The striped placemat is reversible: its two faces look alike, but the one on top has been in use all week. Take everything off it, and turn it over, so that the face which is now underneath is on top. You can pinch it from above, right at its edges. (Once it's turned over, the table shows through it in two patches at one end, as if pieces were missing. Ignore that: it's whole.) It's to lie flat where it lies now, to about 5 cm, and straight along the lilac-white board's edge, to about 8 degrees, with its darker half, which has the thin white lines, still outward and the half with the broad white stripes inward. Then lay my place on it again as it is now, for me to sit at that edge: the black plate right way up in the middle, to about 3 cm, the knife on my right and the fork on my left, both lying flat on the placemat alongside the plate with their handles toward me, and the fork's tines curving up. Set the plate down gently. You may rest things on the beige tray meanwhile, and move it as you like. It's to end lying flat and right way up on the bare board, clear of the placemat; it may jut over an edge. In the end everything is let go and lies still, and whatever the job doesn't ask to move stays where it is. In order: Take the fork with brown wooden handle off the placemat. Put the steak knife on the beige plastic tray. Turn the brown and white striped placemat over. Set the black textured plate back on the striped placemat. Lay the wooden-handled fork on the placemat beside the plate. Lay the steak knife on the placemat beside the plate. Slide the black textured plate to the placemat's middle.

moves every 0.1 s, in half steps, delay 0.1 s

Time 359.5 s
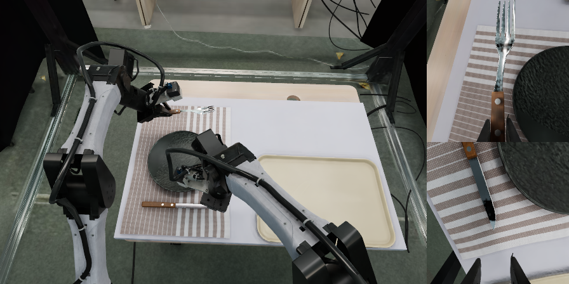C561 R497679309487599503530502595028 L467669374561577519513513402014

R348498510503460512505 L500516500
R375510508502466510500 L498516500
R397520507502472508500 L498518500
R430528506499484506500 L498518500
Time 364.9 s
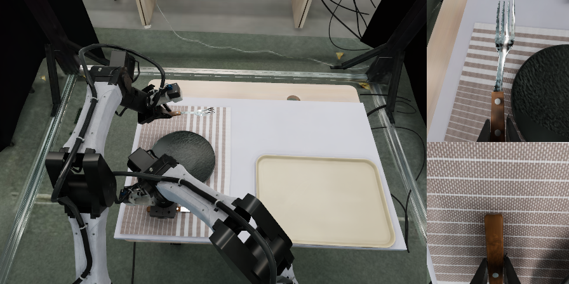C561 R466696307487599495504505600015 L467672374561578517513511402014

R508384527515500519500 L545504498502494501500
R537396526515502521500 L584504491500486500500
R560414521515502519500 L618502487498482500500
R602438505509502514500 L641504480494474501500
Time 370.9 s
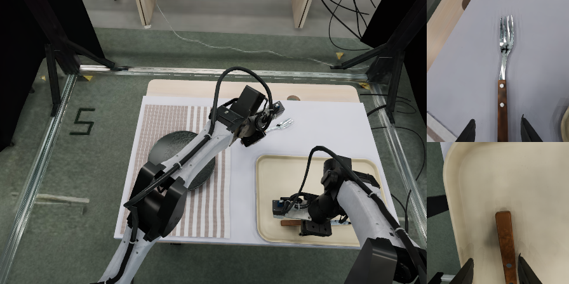C561 R560691294481598490513513598043 L533684367544581539544519412044

R491410549513518505500 L412452405501518520500
R480430548510526508500 L400454394497520521500
R463448552504540516500 L391454386495524524496
R447460553497552523500 L389456382495524524500
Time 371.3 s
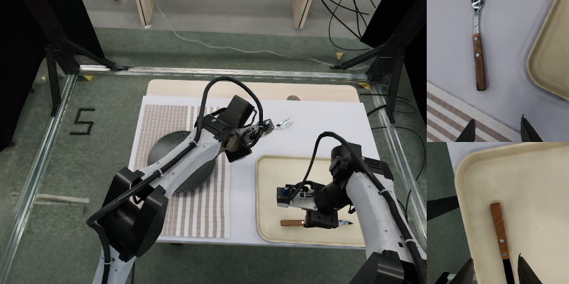C561 R559680297480598492521513597043 L520682350535589530534517408043

R432468561491566531496 L385462385495524522495
R420472562486578536500 L383470385495524524500
R412470565482584539495 L383474385493524524500
R409466568481588541500 L383478385493524524500
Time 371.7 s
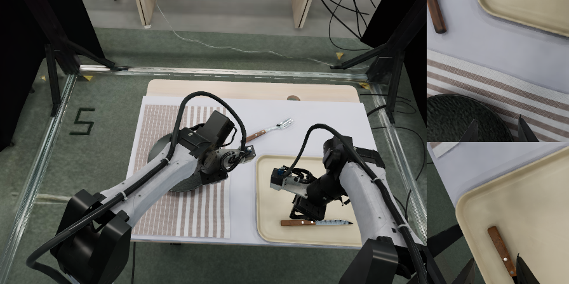C561 R551679302467594491546525585039 L501679329525595517521512403039

R409464570481590543500 L383480385493524524500
R410462572481592543500 L381484384493524524500
R407462567477592544495 L386486389493524524494
R403466553470592548495 L389490392493524522494
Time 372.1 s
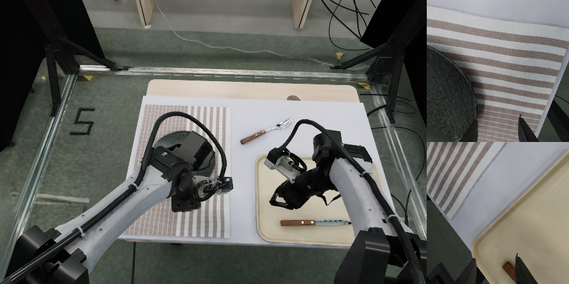C561 R539679310451587501572540557036 L483678308512599506509504401037

R406466544467590551495 L410500412496520519500
R407458542467590551500 L428510426498518517500
R411450541469588550500 L455524449499514513500
R412450537467586551500 L474532457498512509500
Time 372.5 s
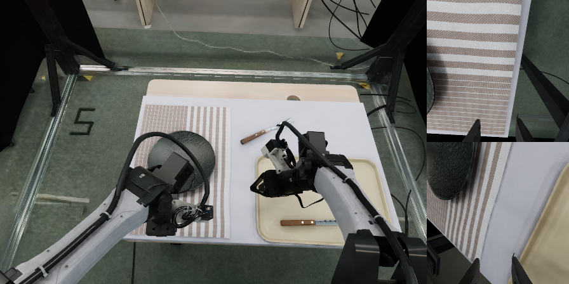C561 R526680318439578516579558518030 L470678294502600500500500400033

R419460531467574551500 L491538471499508506500
R426470527467564551500 L508538482502506501500
R426488527475548553500 L506526488
R424502528486536555500 L497518486
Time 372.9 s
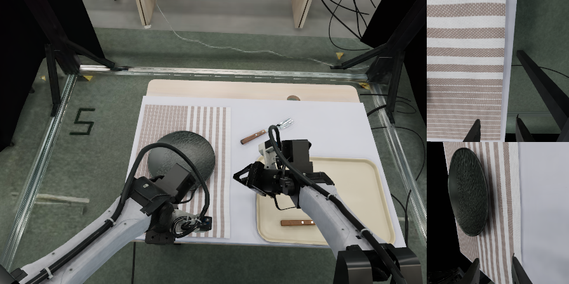C561 R515679325433566534566574486030 L470683291500600499496499400033

R434510517489520550500 L491512488
R446524506485508542500 L493510489
R465512500486502528500 L493510489
R475494498490498519500 L493510489
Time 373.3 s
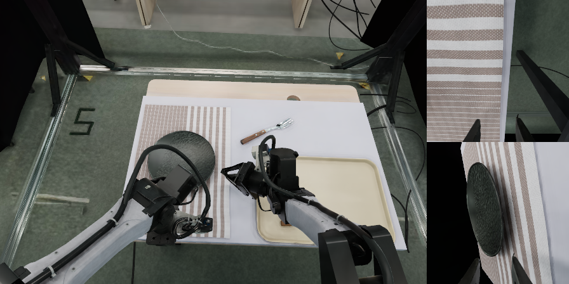C561 R507683329426551544547586478030 L470684291499600499496499400033

R482480502497496513500 L494506491
R483476506502494510500 L497500497
R482478504504494507500
R485478506504492507500 L500496502
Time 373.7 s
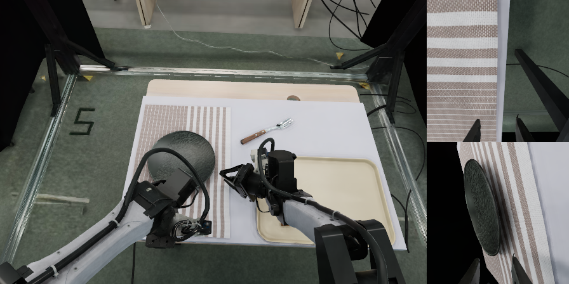C561 R506684328425550542543586474030 L469686289498600498496498400033

R487480507503494505500 L500496502
R492482508505496503500
R494484512
R496488511
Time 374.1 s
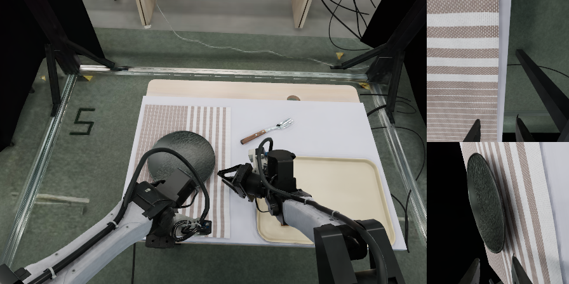C561 R504683328422548541542588475030 L469685290499600499496499400033

R498492509
R499496504
hold
hold
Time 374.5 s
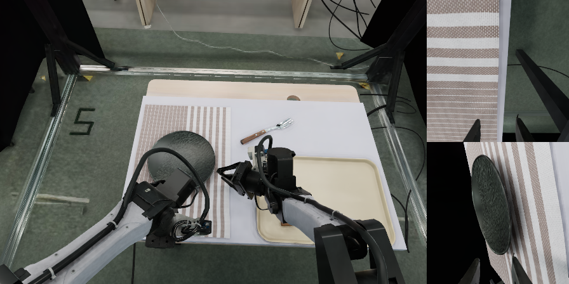C561 R504682329422547541541588477030 L469685290499600499496499400033

hold
R489520507 L507516503500500500495
R478538513 L515532505500500500495
R473548517 L517544502499500502494
R473546517496504499500 L512554497495500505500
R476534522498506499500 L505552495493498506500
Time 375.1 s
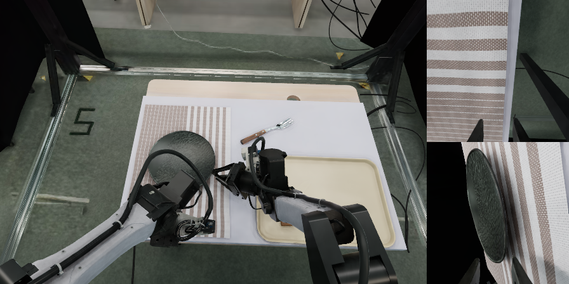C561 R499687330421547539541589478030 L472689291501600502495502400027

R476526522498506499500 L501548494493498506500
R479522523498506499500 L498544492495498505500
R479520523500506498500 L496542493495498505500
R488514517500506498500 L496532491493500506500
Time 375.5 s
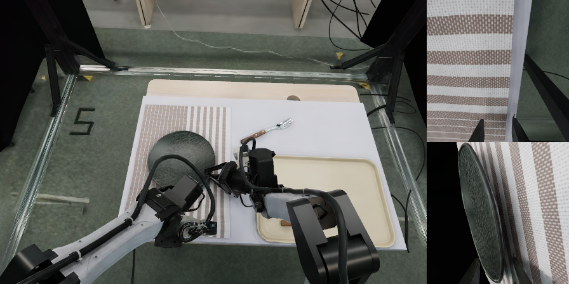C561 R494691333420546539541589478030 L473695292501600502496502400026

R498510511500506498500 L496520493493500506500
R504506507500506498500 L497514495495500503500
R506504509501506498500 L497514495495500503500
R506504507501506498500 L497514495495500503500
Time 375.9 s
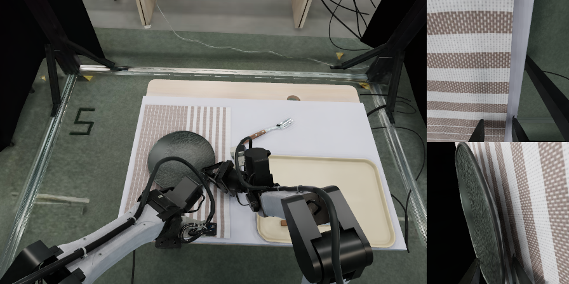C561 R493692334421547539541588477030 L473697291500600502496502400026

R506504507501506498500 L497514495495500503500
R505506503500504498470 L497512495495500503475
R502506501498502499470 L497512495495500503475
R502504500498502499491 L498514490495500503491
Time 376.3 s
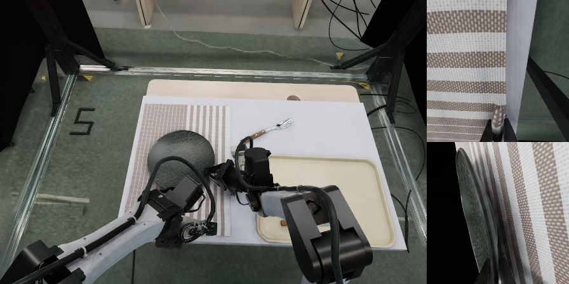C561 R493692335421546541541589478008 L473697292500600502496502400010

R503506497498502499494 L496514491495500503492
R503506497498502499494 L496514491495500503492
R503508495498502499494 L496514491495500503492
R501506496 L496514491495500503492
R501506496 L496514491495500503492
R503506497 L496514491493500504492
R503506497 L496514491495500503492
R503506497 L496514491495500503492
R501506498 L496514491495500503492
R501506498 L496514491495500503492
R503506497 L496514491495500503492
R503506497 L496514491495500503492
R503506497 L496514491495500503492
R503506497 L496514491495500503492
R503506497 L496514491495500503492
R503506497 L496514491495500503492
R501486498501500504494 L496514491493500504492
R501466498502500508494 L496514491495500503492
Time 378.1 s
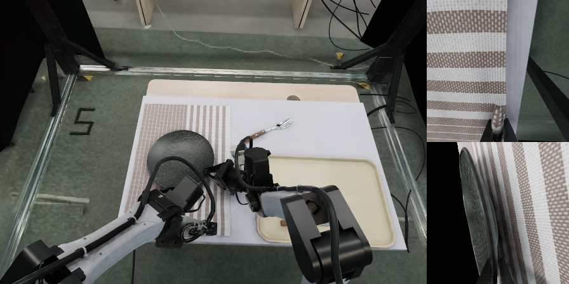C561 R493692335421546541541589478006 L473697292500600502496502400009

R501442498505500511494 L496514491495500503492
R500420500508498515494 L496514491495500503492
R497390505509496514494 L496514491495500503492
R492362510513494513494 L496514491495500503492
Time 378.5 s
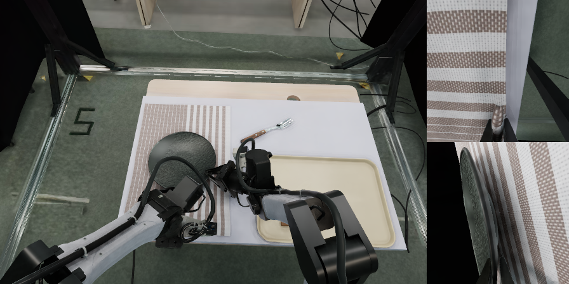C561 R494690333423548542539588473006 L473697292500600502496502400009

R494342520520494514494 L496514491495500503492
R496326534528494516494 L496514491495500503492
R507324548535496519494 L497490495499500502492
R520334553535500519494 L500468498505500503492
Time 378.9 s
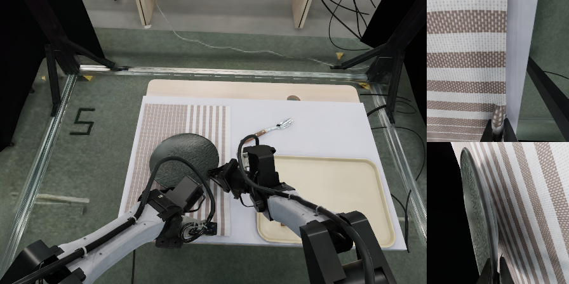C561 R496682331425552540540585465006 L473697292500600502496502400009

R546356555533506517494 L501424506515500503492
R562372555530508514494 L509382521528498498492
R589380564530516514494 L520342541545498490492
R607380572533520511494 L520328543551500490492
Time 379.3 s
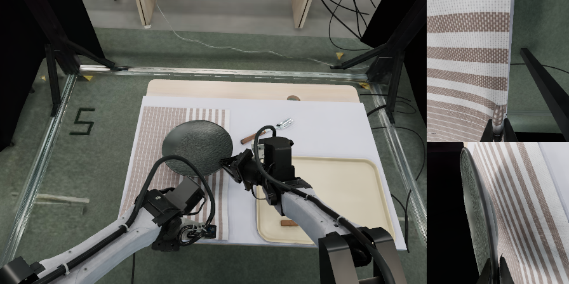C561 R506675336430551549536585462006 L472687290497600506495506400010

R623380572535524510494 L516324535554502492492
R633380568535524508494 L512326532556504493492
R636384555536524506494 L511322528559506490492
R638386546536524504494 L508320525562510492492
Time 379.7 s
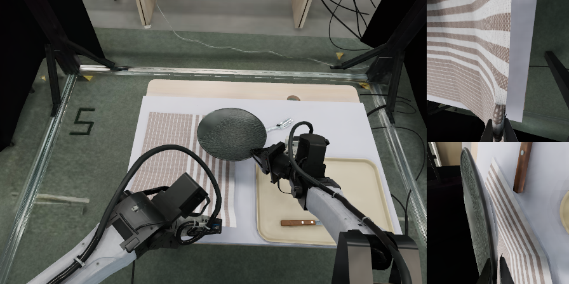C561 R530674344442551564526585455006 L475661294502595531491531405010

R640390535535524502494 L505316519562510492492
R642388529535524500494 L502316516562510492492
R628390522536520498494 L499314513561510490492
R613390519536516496494 L496314507559510490492
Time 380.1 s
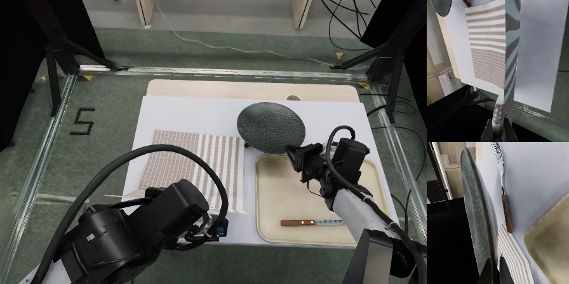C561 R555674346459551575515585450006 L479634296510582557487558420010

R583390520536508494494 L492330502554508492492
R561390523536502494494 L490344500548506493492
R533390527536494494494 L485372499540504495492
R515390529536490494494 L485390499536502496492
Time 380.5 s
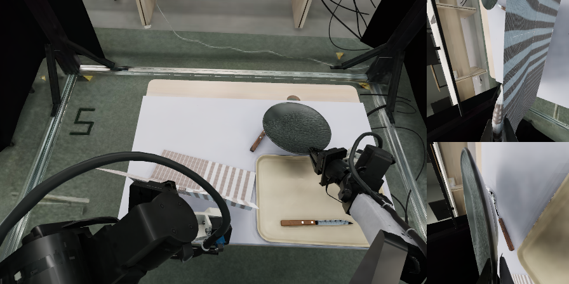C561 R569674344469551580508585448006 L481609295520564574486577438010

R505392530534488494494 L487406499531502499492
R502394528534486494494 L487408497528502498492
R503394530534486494494 L489406496528502496492
R502394528533486492494 L487406495530504495492
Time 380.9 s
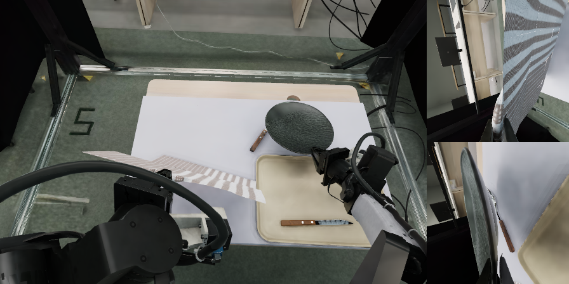C561 R570673345470551581508586449006 L481595294525552582486585450010

R499404523532486495494 L487416495526502498492
R493428512524488497494 L485424495524502498492
R489462505512488499494 L485444499518498498492
R488492501504492501494 L484466502512496499492
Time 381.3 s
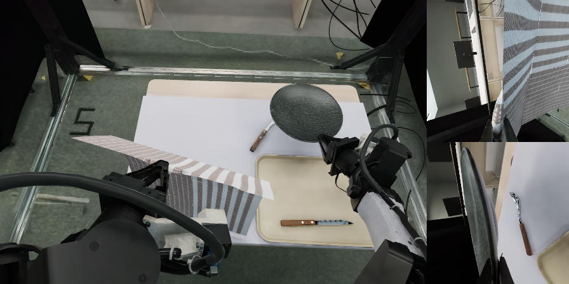C561 R572660348469541586513591461006 L481585293529542586486591460010

R494504499 L486476501508496498492
R498506499 L488478501508498498492
R500508500 L488478501505498497492
R502508500 L488478501505498497492
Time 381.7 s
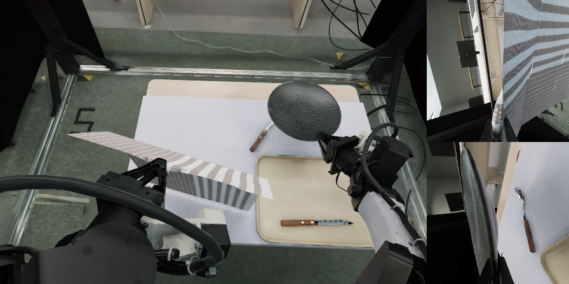C561 R570659348466539586513592463006 L481584293528541587485591462010

R500508500 L490482500505498497492
R502508500 L492490502
R500508500 L494494499
R500508500 L496496499
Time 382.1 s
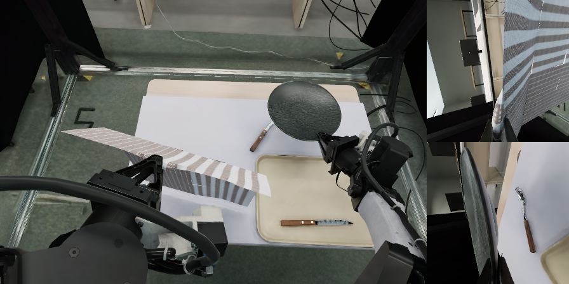C561 R570659348466539586514592464006 L480582293528539588486592464010

R502508500 L496496499
R500508498 L498498499
R500508498 L498498499
R500508500
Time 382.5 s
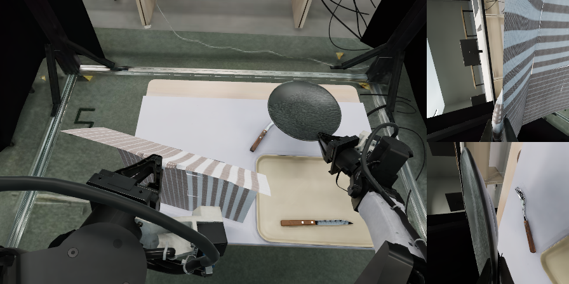C561 R570659348466539586514592464006 L480581293528538588486592464010

R501508498
R501508498
R500508498
R500508498
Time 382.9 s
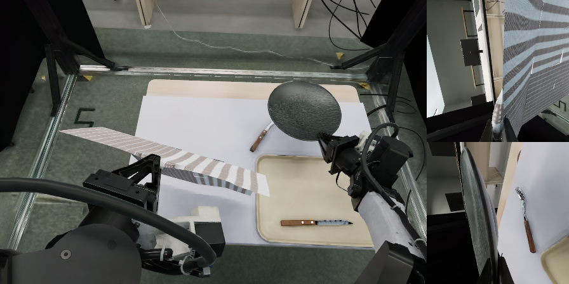C561 R571659348466539586514592464006 L479581293528538588487592464010

R500508498
R500508498
R500508498
R500506498
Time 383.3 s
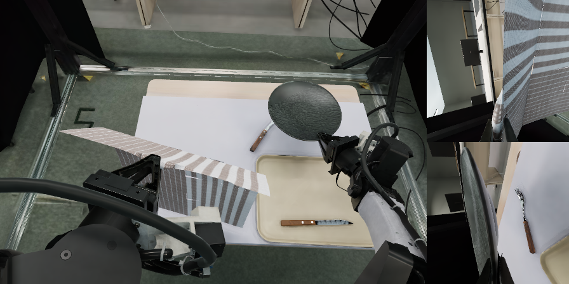C561 R571659348467539586514592463006 L480581293528538588487592464010

hold
hold
hold
hold
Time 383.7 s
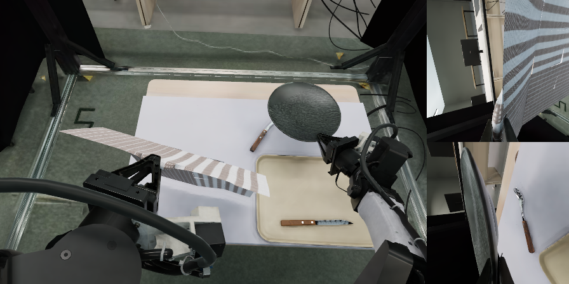C561 R571660348467539586513592463006 L480581293528538588487592464010

hold
hold
hold
hold
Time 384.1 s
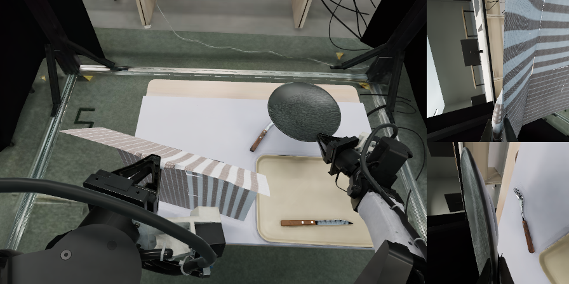C561 R571660348467539586513592463006 L480581293528538588487592464010

hold
hold
hold
hold
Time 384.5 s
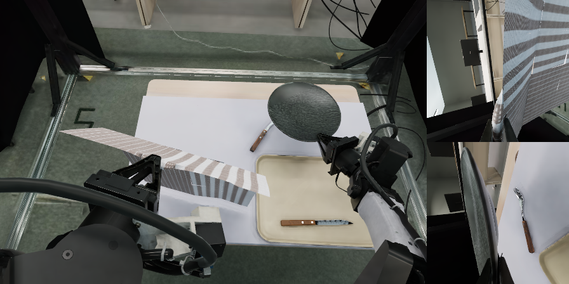C561 R571660348467539586513592463006 L480581293528538588487592464010

hold
hold
hold
hold
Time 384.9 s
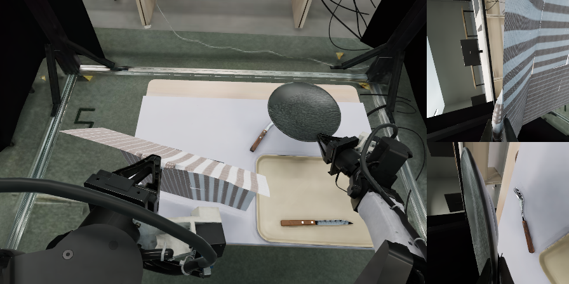C561 R571660348467539586513592463006 L480581293528538588487592464010

hold
hold
hold
hold
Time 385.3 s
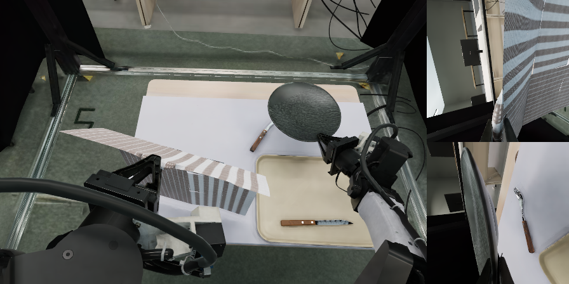C561 R571660348467539586513592463006 L480581293528538588487592464010

hold
hold
hold
hold
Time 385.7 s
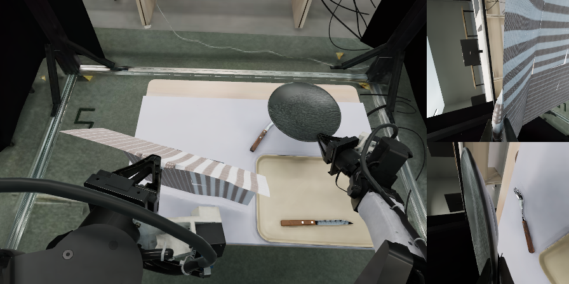C561 R571660348467539586513592463006 L480581293528538588487592464010

hold
hold
hold
hold
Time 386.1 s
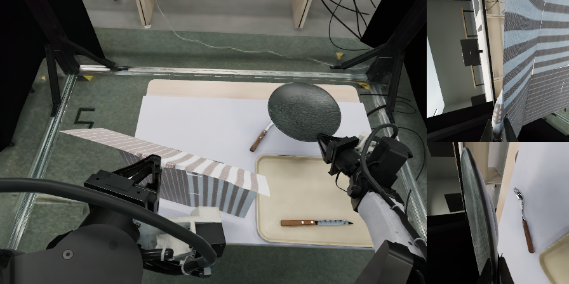C561 R571660348467539586513592463006 L480581293528538588487592464010

hold
hold
hold
hold
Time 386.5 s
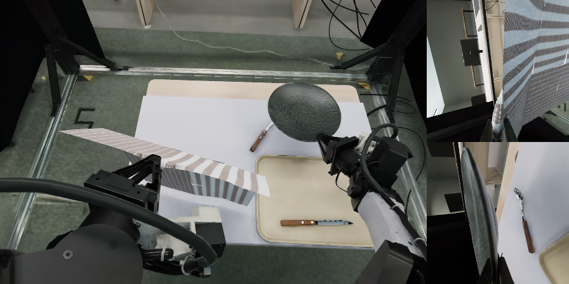C561 R571660348467539586513592463006 L480581293528538588487592464010

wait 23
L500500500504500499492
L500498500507500496492
L496498501514498497492
L492496500520498497492
L488496501526498498492
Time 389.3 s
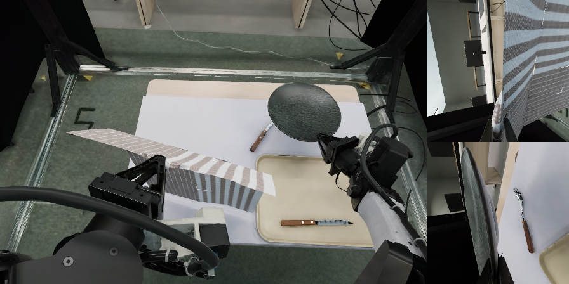C561 R571660348467539586513592463006 L481581293530533589492594468010

L486496501529498500492
L484498502530496503492
L486502501528496508492
L490504502525496511492
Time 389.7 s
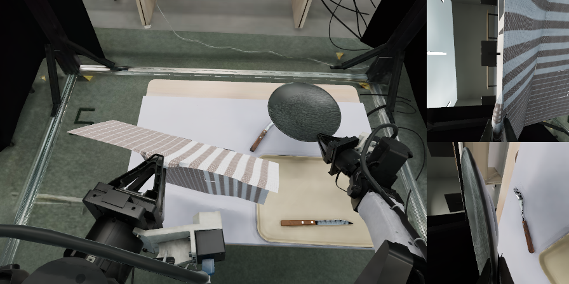C561 R571660348467539586513592463006 L481580293532516593501598483010

L492506502521496512492
L494504501517498510492
L494504501513498511492
L496504501509500510492
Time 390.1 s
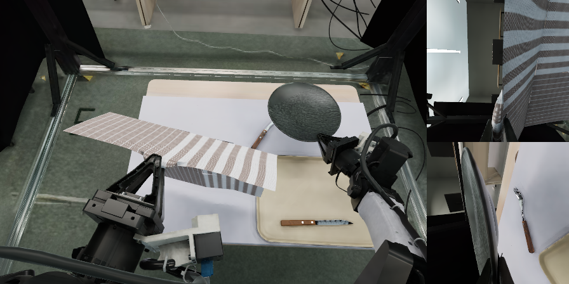C561 R571660348467539586513592463006 L480580293531506595502600493010

L498502500504500509492
L500502500504500507492
hold
hold
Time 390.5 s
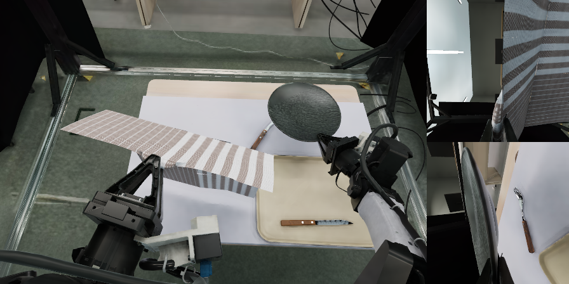C561 R571660348467539586513592463006 L480580293531504595499600496010

hold
hold
hold
hold
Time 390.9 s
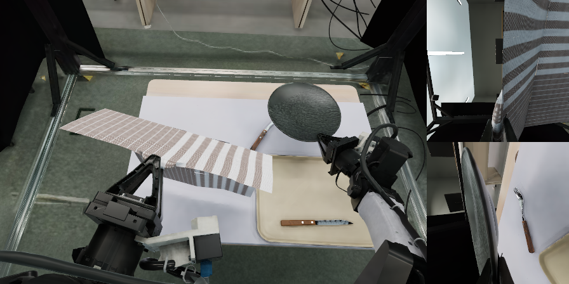C561 R571660348467539586513592463006 L480580293530504595497600497010

hold
hold
L497500497496502501492
L496502493494504501492
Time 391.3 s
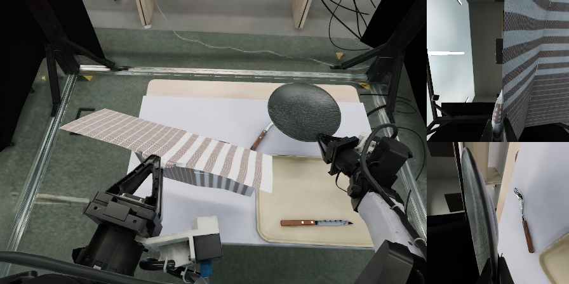C561 R571660348467539586513592463006 L480581293531504595497600497010

L493498487490508502492
L490486482489510496492
L489482478486512493492
L492486475484514493492
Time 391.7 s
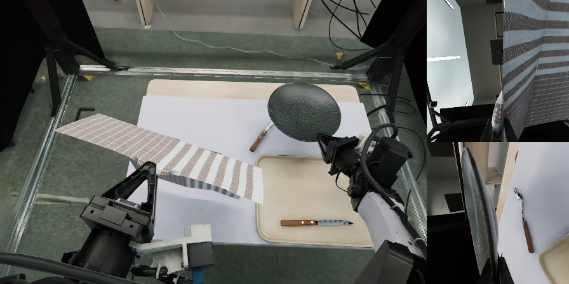C561 R571660348467539586513592463006 L478583291532511594489599492010

L491488471482516494492
L495490470478518495492
L497494468476520495492
L498494466474520496492
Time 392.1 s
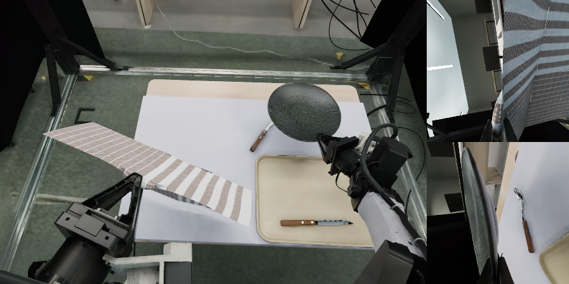C561 R571660348467539586513592463006 L474582287538521590483597485010

L498496466472520496491
L498496466472518496491
L501498467474518496491
L503500469474516496492
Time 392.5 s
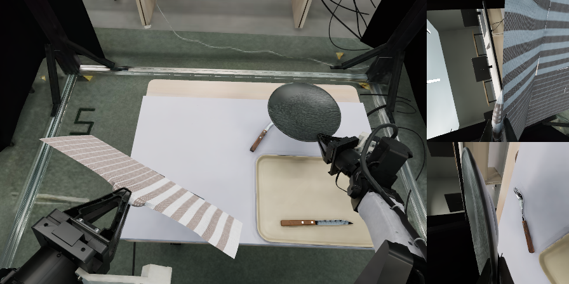C561 R571660348467539586513592463006 L471583282545533583477594475010

L504500472477514497491
L505500476479514499491
L507502478483512498492
L506504480485510499491
